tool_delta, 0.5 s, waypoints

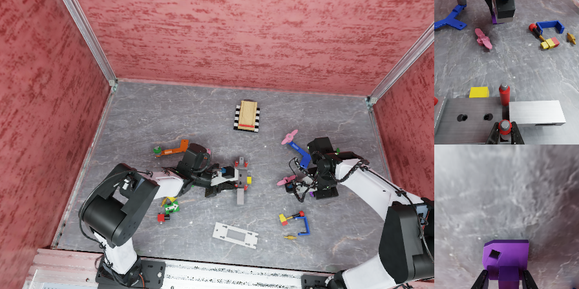R 359 797 250, 24 97 4, -10 -1 99, 30. L 62 780 254, 90 43 -7, -8 0 -100, 11. Camera 827, 1 88 47, 100 -1 0

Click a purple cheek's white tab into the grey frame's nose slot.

R486498465501492504502 L500500500501499499489
